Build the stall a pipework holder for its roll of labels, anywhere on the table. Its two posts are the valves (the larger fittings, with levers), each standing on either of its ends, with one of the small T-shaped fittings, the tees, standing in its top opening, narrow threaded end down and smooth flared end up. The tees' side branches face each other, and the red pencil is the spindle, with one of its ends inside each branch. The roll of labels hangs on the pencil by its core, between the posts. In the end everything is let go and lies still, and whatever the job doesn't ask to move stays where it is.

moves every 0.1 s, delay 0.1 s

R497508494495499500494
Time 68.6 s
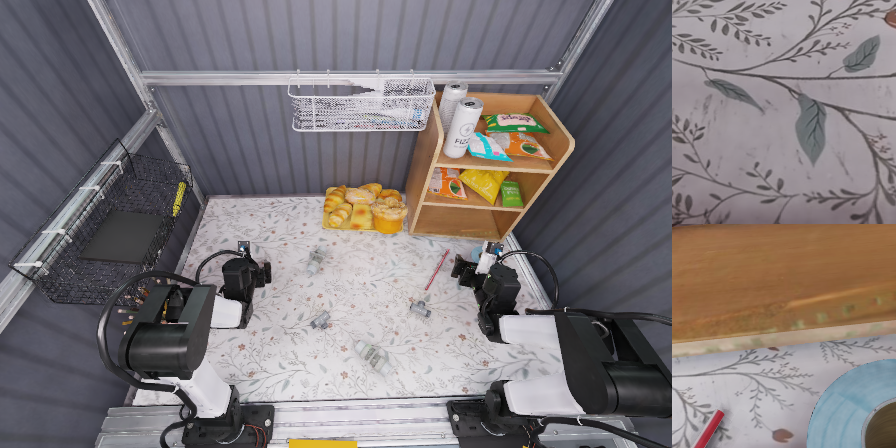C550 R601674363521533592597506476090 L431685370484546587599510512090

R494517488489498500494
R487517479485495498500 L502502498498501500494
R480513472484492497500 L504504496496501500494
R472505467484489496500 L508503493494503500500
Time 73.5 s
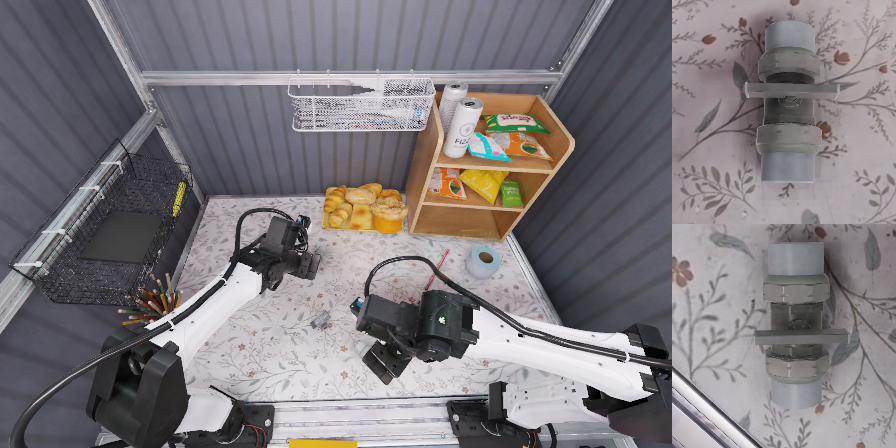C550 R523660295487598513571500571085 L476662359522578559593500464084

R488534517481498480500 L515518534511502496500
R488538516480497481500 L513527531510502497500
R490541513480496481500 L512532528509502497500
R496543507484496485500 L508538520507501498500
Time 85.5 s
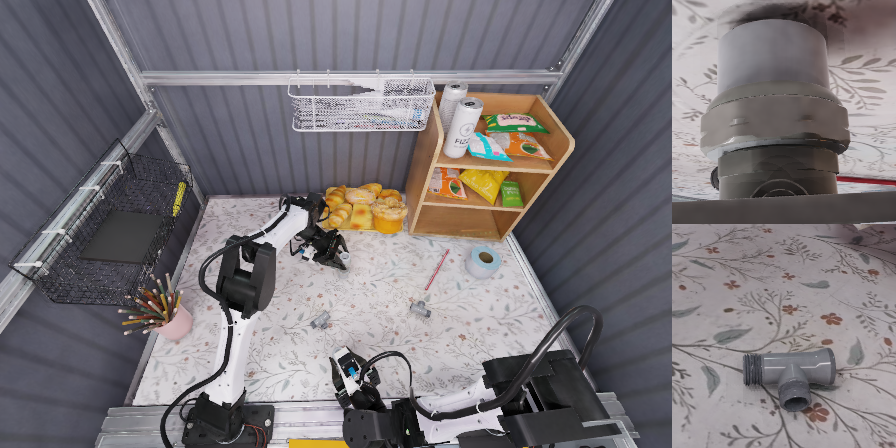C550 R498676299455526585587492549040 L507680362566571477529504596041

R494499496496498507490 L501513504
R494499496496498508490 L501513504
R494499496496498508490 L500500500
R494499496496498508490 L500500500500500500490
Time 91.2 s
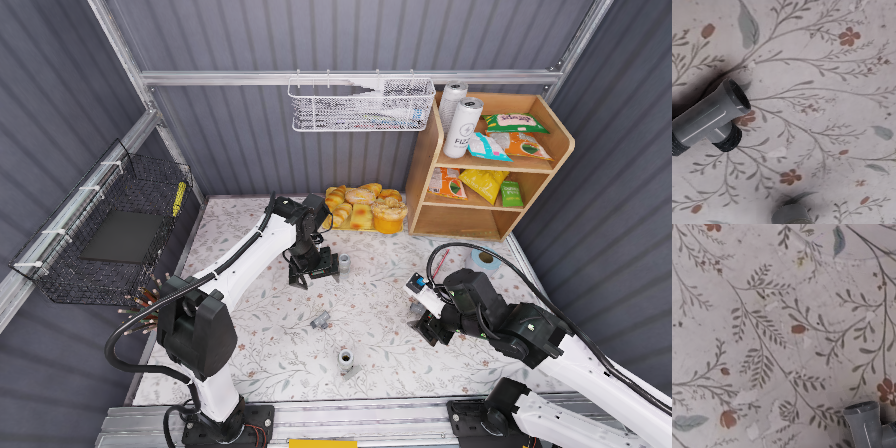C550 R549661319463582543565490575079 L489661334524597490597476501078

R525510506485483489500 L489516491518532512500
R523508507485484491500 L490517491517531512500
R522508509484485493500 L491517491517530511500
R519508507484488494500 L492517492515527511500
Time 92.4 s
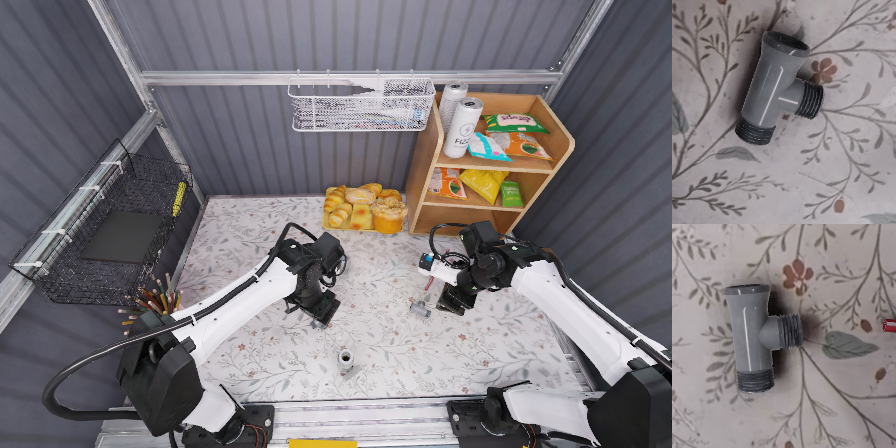C550 R567668330476595518553497585079 L485667322506600506584498446078

R495500490493497502500 L499504507503502502500
R496500491494497502500 L500504505502501502500
R497500493496498502500 L500504502
R498500495 L500503501
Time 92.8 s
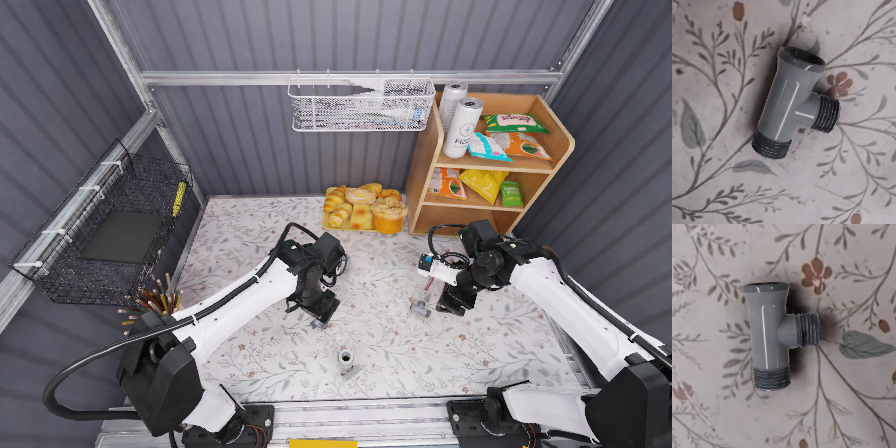C550 R566667328474596513551502586079 L485668324505599510584501445078

R499500498 L500503500
L500503499
L500503499
L500502499
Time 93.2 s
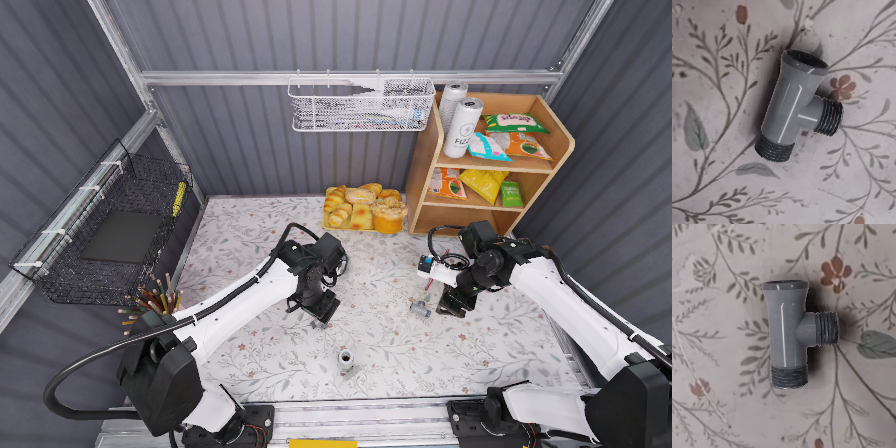C550 R566667328473596512550503586079 L485668324505599510583501445078

hold
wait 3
R502502502500501496500 L499501498498501501500
R504504504499502492500 L498502497496503503500
R503507504495502486500 L498505496492507507500
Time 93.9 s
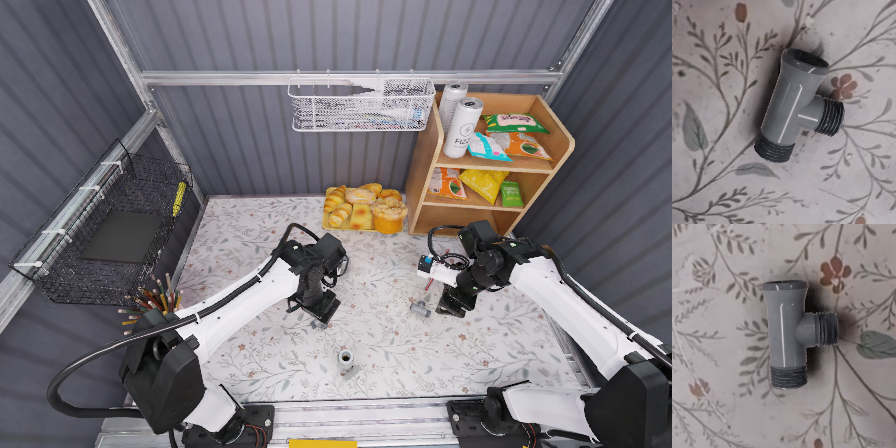C550 R566668328475596512551503586079 L485669323503600508583502445078

R502509502492502481500 L499504496489510509500
R499512500488501476500 L502503498487513511500
R500513499486501473500 L503503498486515512500
R498514502487501472500 L504505500486516512500
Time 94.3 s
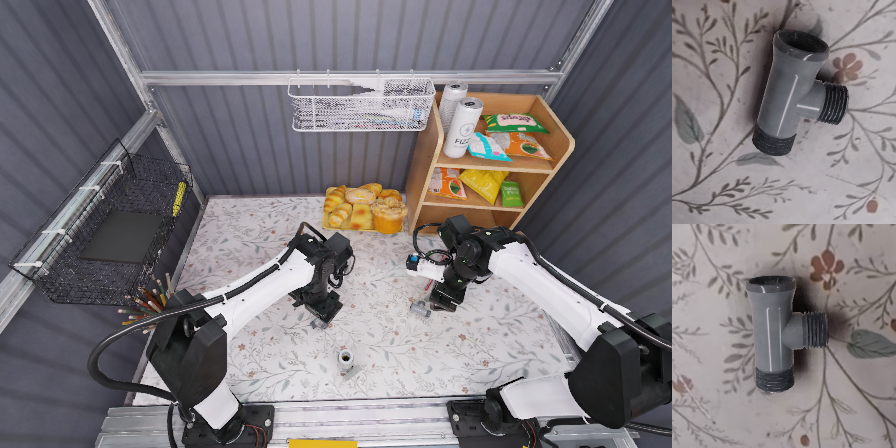C550 R562671331492600502548503588079 L486673324493600496577503436078

R497514505489501472500 L505506502487516512500
R499518503490501473500 L502510501487515512500
R502521500489501473500 L500514499487514512500
R506528497492501477500 L497521497489512510500
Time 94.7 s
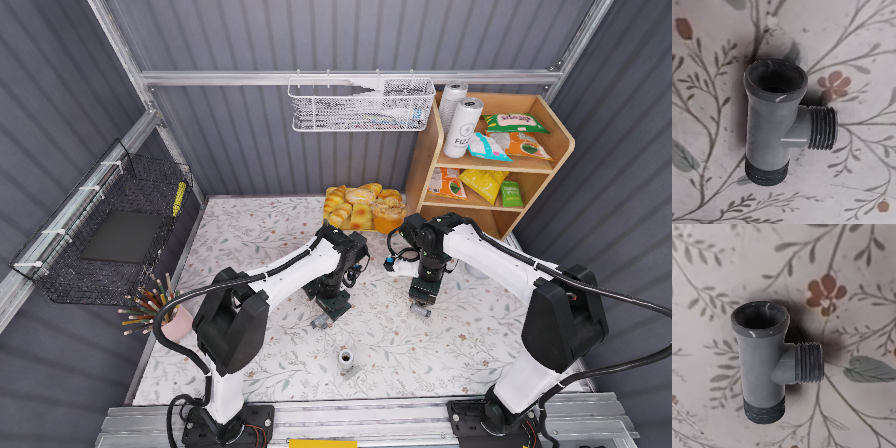C550 R557678335513599490547502588079 L490678326481597486567502426078

R507532497494501482500 L497527498492509508500
R510531494497501487500 L495527497494506506500
R510530494498501490500 L495527496496504504500
R510529492498500492500 L494526496498502503500
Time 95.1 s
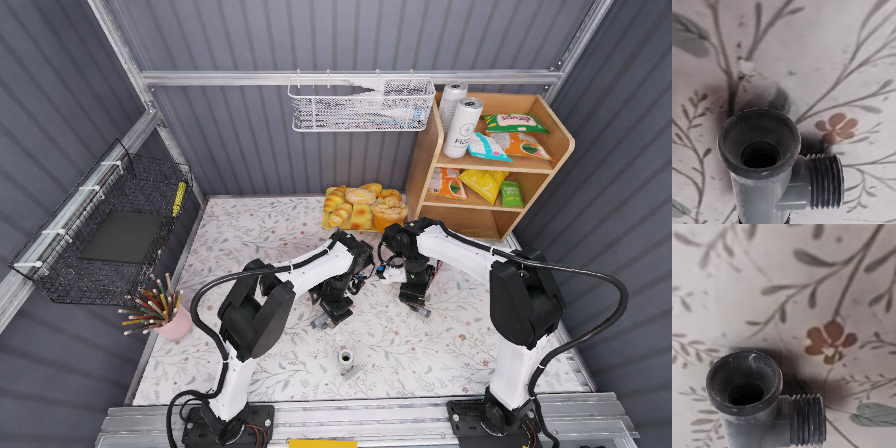C550 R558687335524596485548502588079 L490688325473594481561501421078

R509527492498500493500 L496523497
R508522493499500494500 L498518500
R507518494499500495500 L499514501
R507513494499500495500 L499510500
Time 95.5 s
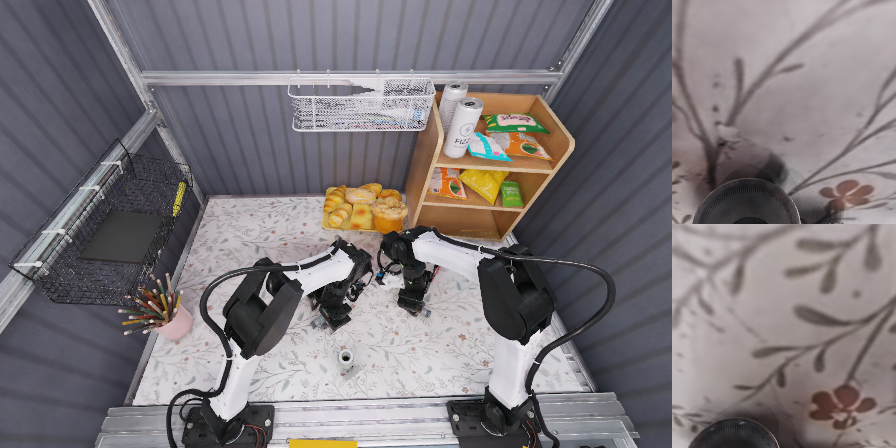C550 R558694335525596484548502588079 L489694325473594481561502421078

R508510493499499494500 L497507499
R509508491498499494500 L496504497
R509506490498499494500 L496502497
R509506490498500494500 L496501497498501502500
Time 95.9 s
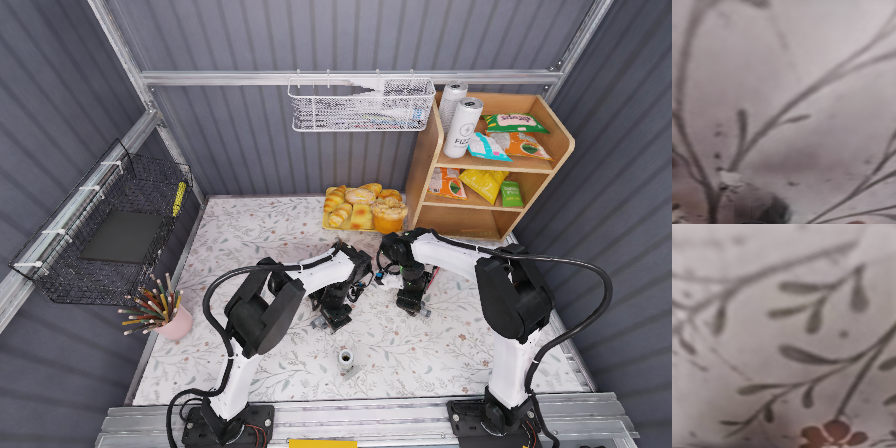C550 R557695336524596486548501588079 L490695325473595482561502421078

R510505489497500494500 L496501497498501502500
R509505489497499494500 L496501497498501502500
R508503491498499494500 L496500497498501502500
R506502494498499496500 L496499497
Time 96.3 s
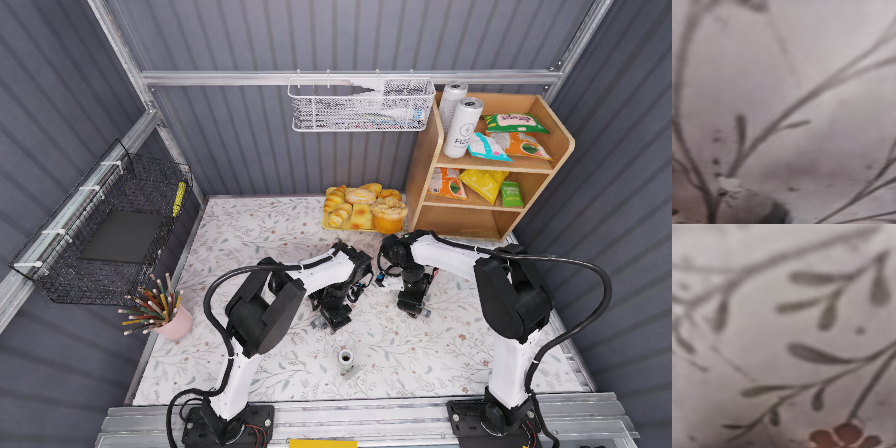C550 R559696334527595485548500588079 L489696325473594481560502420078

R504500496499500497500 L497499497
R503499497499500498460 L497499497498500501460
R503499497498500499460 L498499497498500501460
R502500497498500500460 L498499498499500501460
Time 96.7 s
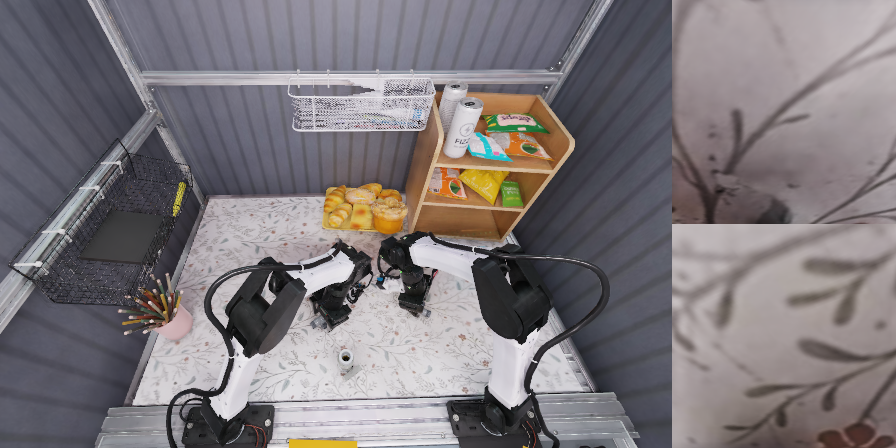C550 R560696334530594485548499588040 L489696325472594481560501420040

R501500498499500500461 L499500499499500500460
R500500498499500500462 L500500499500499500461
R500500498499500500462 L499500499500499500461
L500500499
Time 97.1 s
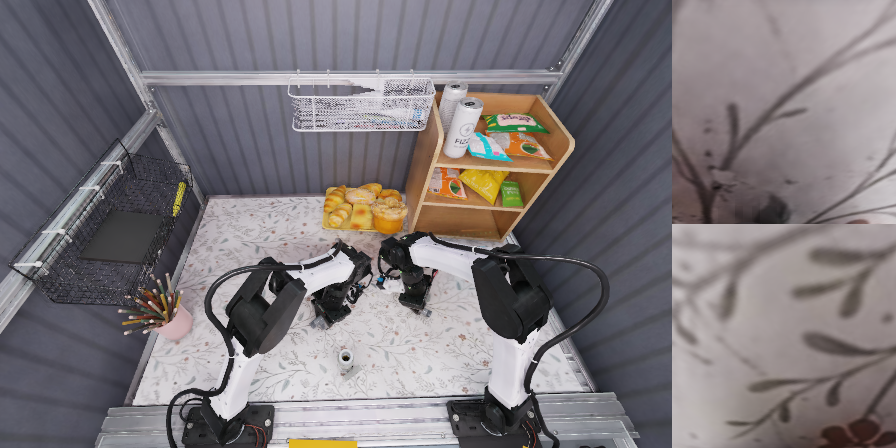C550 R560696334530594484548499588040 L489696325472594480560501420040

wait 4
R500496499 L499496498499500500490
R501493497498500500490 L498492497
R501484499 L499484499
R499476501500500501490 L501475501
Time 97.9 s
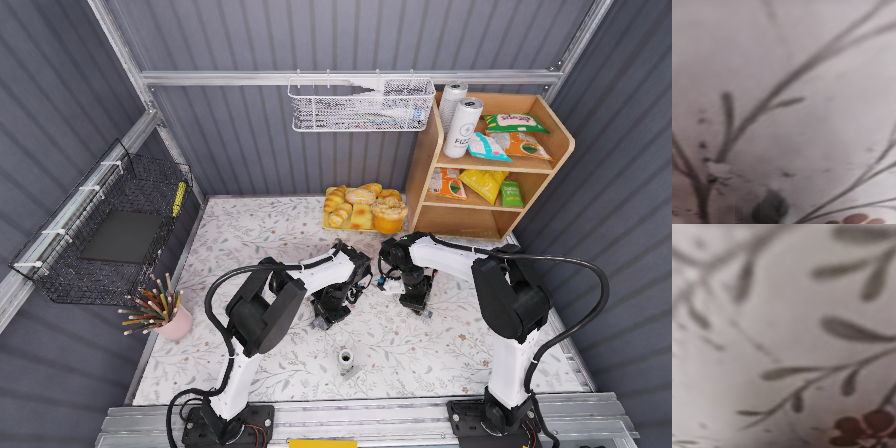C550 R561696332531593482548501588040 L488695324470593479560501420040

R493467503502500505490 L504467504503501496490
R487461502504500508490 L507460506506502492490
R477458499507499516490 L507459503509504485490
R468458497509498522490 L507458500511506479490
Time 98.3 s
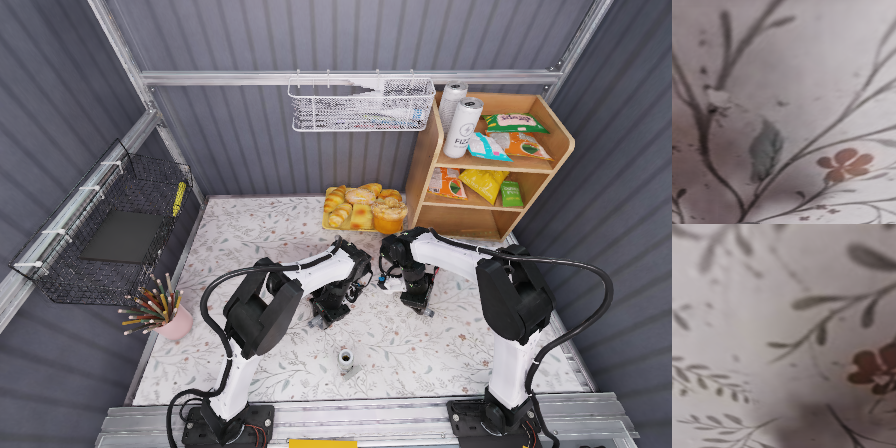C550 R559689331528594481548503588040 L488689323472594480559501419040

R460462493511496527490 L504463493512508474490
R455467490511494530490 L503470491512509472490
R452472489512493532490 L504474492512509470490
R449473492513493534490 L507475494513510468490
